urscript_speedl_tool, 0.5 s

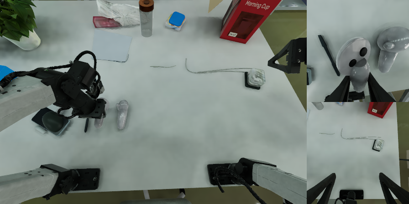R 354 242 222, -1 86 51, 100 -2 5, 94. L -216 495 161, 8 100 -1, 99 -8 -8, 37. Camera 559, 1 91 41, 100 -1 0

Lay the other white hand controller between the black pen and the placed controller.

speedl(in_tool([0.000, 0.000, 0.000, 0.00, 0.00, 0.00]), a=5) # right
rq_move(0) # right
speedl(in_tool([-0.002, -0.001, 0.029, 0.00, -0.01, 0.00]), a=5) # left
rq_move(197) # left
